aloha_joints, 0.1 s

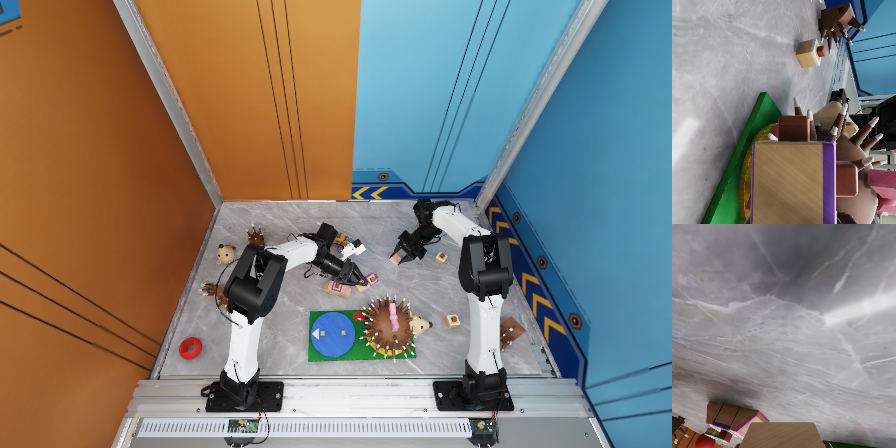R joints 8 130 105 -69 -33 45, 406 -152 69, -13 53 -84, -63 -69 -34, 31. L joints -28 120 80 -36 65 1, 292 -23 103, -34 -85 -40, -40 -26 88, 31. Camera -124 56 884, 65 0 -76, 0 -100 -1
[-0.481, 2.099, 1.392, -0.632, 1.143, 0.012, 0.33, 0.138, 2.261, 1.836, -1.201, -0.580, 0.780, 0.32]

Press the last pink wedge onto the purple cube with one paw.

[-0.482, 2.124, 1.411, -0.639, 1.170, 0.036, 0.00, 0.112, 2.218, 1.752, -1.320, -0.849, 0.672, 0.00]
